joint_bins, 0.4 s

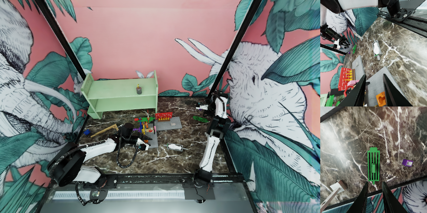R joints -21 145 143 -86 -13 -90, 472 -443 81, 10 19 -98, 93 -36 3, 27. L joints -36 83 35 9 43 75, 214 6 115, 5 -89 -45, -73 27 -63, 35. Camera -106 -46 891, 63 -2 -77, -1 -100 2

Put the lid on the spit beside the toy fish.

128 128 126 129 128 128 74 128 128 128 128 128 128 96
